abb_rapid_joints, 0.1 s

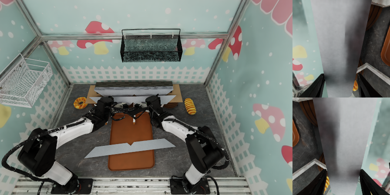R joints 31 94 58 6 27 -76, 437 -123 170, 89 2 -46, 46 3 89, 59. L joints -31 92 55 7 -26 75, 431 143 166, 89 1 -46, -46 -2 -89, 59. Camera -119 -75 894, 63 0 -78, 0 -100 0
T_ROB_R: MoveAbsJ [31.2,93.9,58.2,5.8,26.7,-75.6], vmax, fine, tool0;
T_ROB_R: g_MoveTo 58.9;
T_ROB_L: MoveAbsJ [-30.7,91.9,54.9,6.8,-26.2,74.8], vmax, fine, tool0;
T_ROB_L: g_MoveTo 58.9;

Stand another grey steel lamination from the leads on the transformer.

T_ROB_R: MoveAbsJ [29.2,101.1,56.2,33.6,28.4,-84.5], vmax, fine, tool0;
T_ROB_R: g_MoveTo 54.7;
T_ROB_L: MoveAbsJ [-29.1,99.2,53.4,34.5,-28.8,84.9], vmax, fine, tool0;
T_ROB_L: g_MoveTo 54.6;
